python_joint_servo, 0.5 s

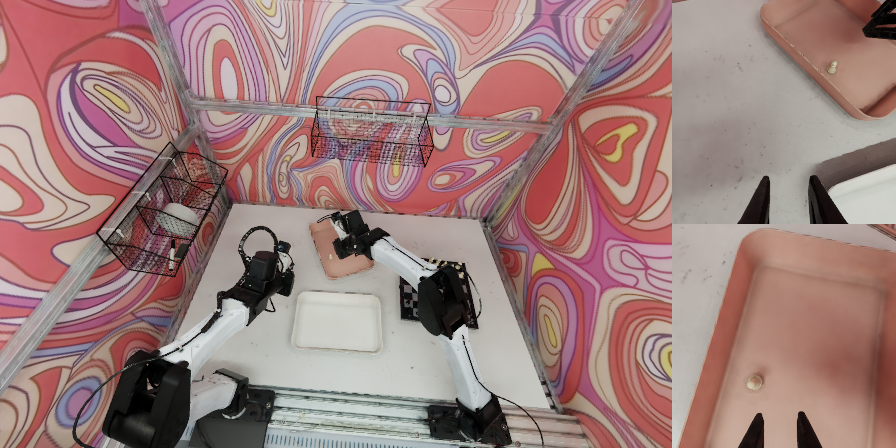R joints 37 136 116 -32 1 1, 487 58 90, 49 36 -79, 58 -81 -1, 20. L joints -14 69 36 -8 0 1, 336 218 134, 73 -19 -66, -25 -97 0, 22. Camera -93 53 882, 65 3 -76, 7 -100 3
right.servo_j([0.649, 2.380, 2.029, -0.565, 0.012, 0.015])
right.gripper.move(0.020)
left.servo_j([-0.246, 1.203, 0.632, -0.141, 0.005, 0.010])
left.gripper.move(0.022)

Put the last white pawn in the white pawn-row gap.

right.servo_j([0.676, 2.433, 2.076, -0.547, -0.006, -0.012])
right.gripper.move(0.019)
left.gripper.move(0.023)
